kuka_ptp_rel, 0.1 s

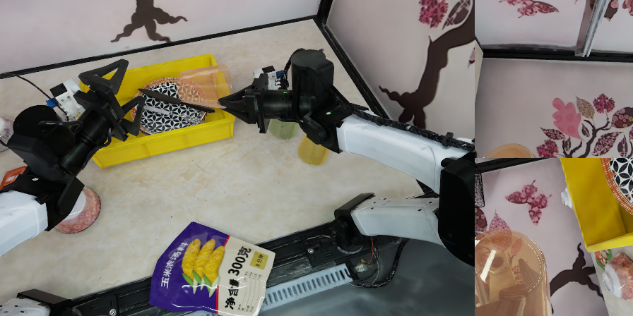R joints 15 65 32 16 -43 89, 293 -108 213, 49 84 -22, -27 -9 -96, 4. L joints -32 73 36 39 12 -92, 336 62 273, 73 -68 2, 0 3 100, 91. Camera -112 -12 711, 48 -15 -87, -29 -96 0

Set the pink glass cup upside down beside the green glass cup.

R: PTP_REL {A1 0.49, A2 0.32, A3 -0.69, A4 2.47, A5 -0.59, A6 0.17}
R: GRIP(0.4)
L: GRIP(91.8)
